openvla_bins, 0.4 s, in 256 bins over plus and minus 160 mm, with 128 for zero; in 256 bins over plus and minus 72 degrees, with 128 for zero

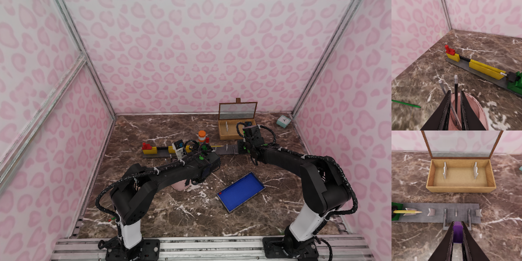R 242 69 961, -2 -6 100, 100 -3 2, 14. L -91 135 843, -58 -16 80, 80 -33 51, 18. Camera 883, -1 -63 -77

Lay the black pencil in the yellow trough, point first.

128 128 128 128 128 128 0 122 126 138 129 128 129 47
